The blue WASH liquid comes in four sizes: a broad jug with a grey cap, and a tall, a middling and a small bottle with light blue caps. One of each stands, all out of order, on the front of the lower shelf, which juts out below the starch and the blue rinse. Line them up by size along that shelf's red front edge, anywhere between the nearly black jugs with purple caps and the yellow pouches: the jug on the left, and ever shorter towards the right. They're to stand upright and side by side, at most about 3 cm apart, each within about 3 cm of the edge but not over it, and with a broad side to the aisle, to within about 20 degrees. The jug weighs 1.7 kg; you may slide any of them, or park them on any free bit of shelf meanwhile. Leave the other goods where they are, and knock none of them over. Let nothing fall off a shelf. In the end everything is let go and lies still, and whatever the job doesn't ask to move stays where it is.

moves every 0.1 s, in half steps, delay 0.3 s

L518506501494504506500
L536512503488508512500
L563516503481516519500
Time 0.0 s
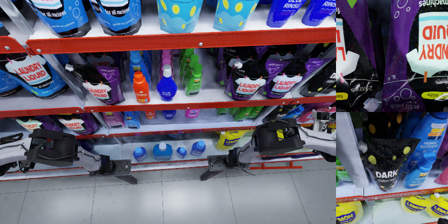C563 R654681325510556582599492493092 L356678316495555584400497496092

L581510502475520529500
L571504503477520530500
L573508500476522532500
L574514498474522531500
L567516498476520528500
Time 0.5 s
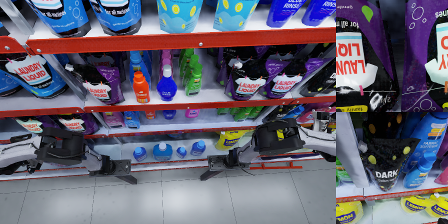C563 R654681325510556582599492493092 L367682316496562578401490503092

L570514496475522529500
L571518494474524531500
L562518493477522526500
L565520493473524528500
L571524491472526530500
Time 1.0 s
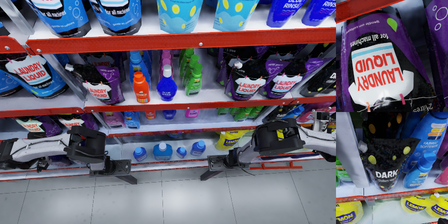C563 R654681325510556582599492493092 L381685316495572570404476517092

L559522491477522523500
L558522489477524526495
L562526486475526527495
L574530489471534529500
L572524490471538532500
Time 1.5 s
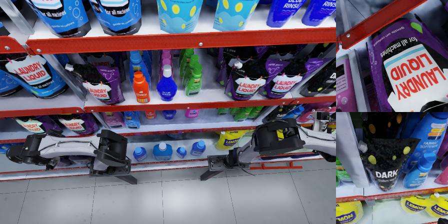C563 R654681325510556582599492493092 L393688315491579560413464534090

L563520489475540529500
L557522488476538525500
L550518491478540524500
L546512493481542524500
L543506495485538521500
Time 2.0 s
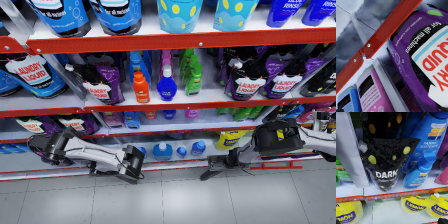C563 R654681325510556582599492493092 L407692315488585552434454559088

L540504496489538519500
L540504496491538518500
L537504497492536516500
L540504499494536513495
L538504502497536512495
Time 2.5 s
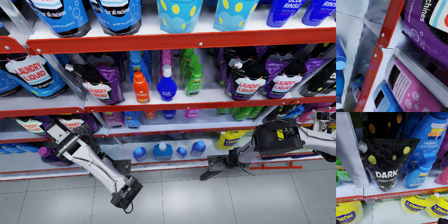C563 R654681325510556582599492493092 L418693317495587549466453581088

L536506503500532512500
L535506505502532513500
L534506509504530512500
L536504515508530510500
L537504516511528509500
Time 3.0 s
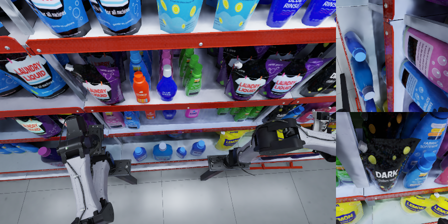C563 R654681325510556582599492493092 L431696316510590542502457590083

L542502519514528508500
L548504517514530508500
L551504519514528508500
L554506519514526511495
L558506516516528512495
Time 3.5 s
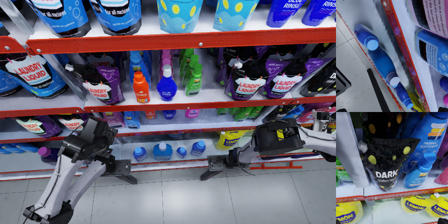C563 R654681325510556582599492493092 L442698314519591536537460584083

L561506516519528511500
L559506515521528512500
L561504511524528514500
L564502511526530516500
L565498509527532514500
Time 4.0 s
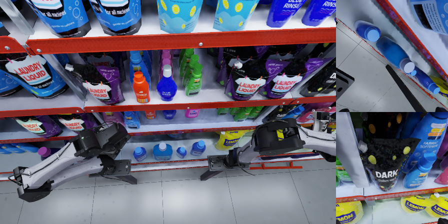C563 R654681325510556582599492493092 L453702311519593531564464568078

L565494509528532512500
L567488505529534510500
L571480503530536511500
L576470502530540509500
L582464500530542509500
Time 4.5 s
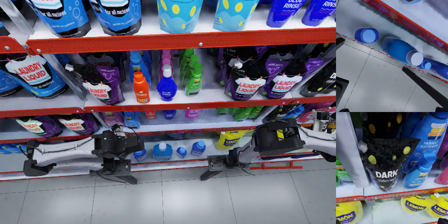C563 R654681325510556582599492493092 L464706308513593534585472545078

L584462500530542509495
L584460497529544510495
L586460493529546510500
L586458493528546512500
L581460493528544512500
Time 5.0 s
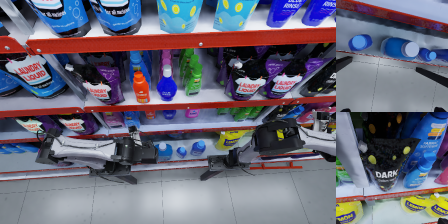C563 R654681325510556582599492493092 L475706305510591541596481520075

L575462496526540511500
L562466498525536508500
L543470503520524502500
L537470504518520501500
L537470504518518501500
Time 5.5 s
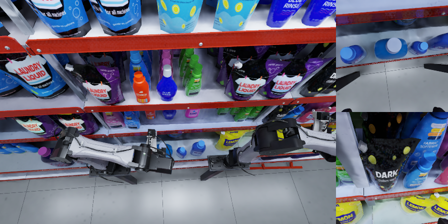C563 R654681325510556582599492493092 L489703301511588547599492492074

L538470502518518501500
L534474502518518501500
L527474505516514500500
L528474503514514499500
L528472503514514499500
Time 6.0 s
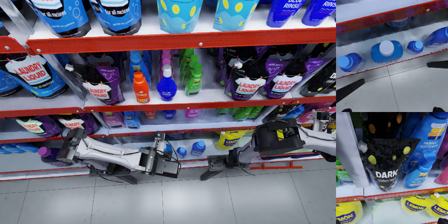C563 R654681325510556582599492493092 L495702300512586550598498479074

L529472501516514500500
L526474504514512499500
L519476507513508498500
L511478509511506497500
L511476509512504496500
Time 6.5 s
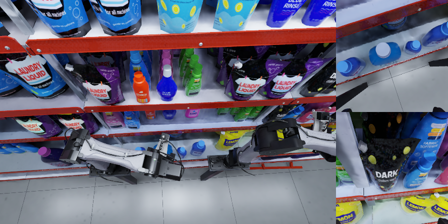C563 R654681325510556582599492493092 L498702299513585551596501473074

L511476509512504496500
L511476509512502496500
L509480508509502496500
L504488505505502499500
L498496503
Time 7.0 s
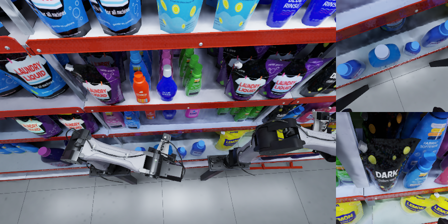C563 R654681325510556582599492493092 L499700299515584553596501471074

hold
hold
hold
hold
L503512502503500502500
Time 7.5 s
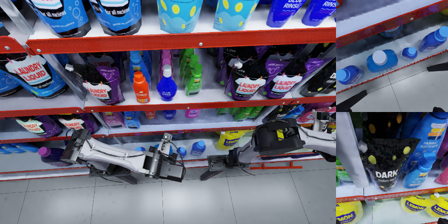C563 R654681325510556582599492493092 L500699300516582555596501470074

L511522504507502500500
L529546510514504497500
L545566515519508493500
L543564514515506490500
L552564515517508487500
L562562517519508481500
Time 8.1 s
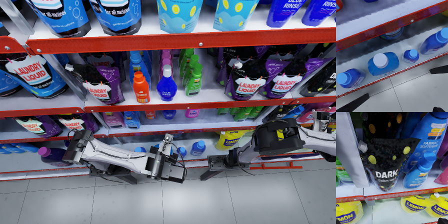C563 R654681325510556582599492493092 L501703301515579559595505469074

L566574521521510480500
L552558518517508484500
L557554518516508482500
L563552519518508478500
L565570523521508477500
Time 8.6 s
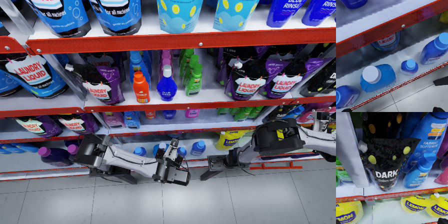C563 R654681325510556582599492493092 L508717304520572567593508463074

L549554520516506482500
L549550523515506479500
L559546526517506475500
L557558530519506476500
L556568531521506477500
